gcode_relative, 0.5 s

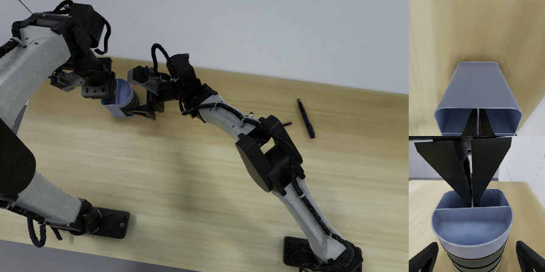R 356 266 62, -19 96 -20, 98 18 -5, 94. L 344 313 97, -1 0 -100, 98 18 -1, 2. Camera 100 15 701, 25 4 -97, 14 -99 0

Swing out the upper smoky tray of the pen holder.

T1 G91 G1 X0.3 Y0.6 Z0.6 A0.0 B-0.1 C-0.1 S93.8
T2 G91 G1 X0.0 Y0.0 Z0.0 A0.0 B0.0 C0.0 S0.0
